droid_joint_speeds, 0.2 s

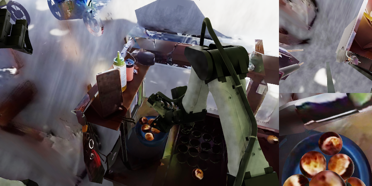R joints 10 144 56 33 -27 -32, 412 -79 -154, 43 55 -72, 77 -63 -2, 37. L joints 12 76 98 -85 6 12, 269 269 304, 47 0 -88, -2 -100 -1, 92. Camera -130 -11 542, 72 -1 -70, -4 -100 -3

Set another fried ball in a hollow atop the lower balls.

[0.12, 0.10, 0.24, -0.10, 0.10, 0.11, 0.61, 0.00, 0.00, 0.00, 0.00, 0.00, 0.00, 0.00]
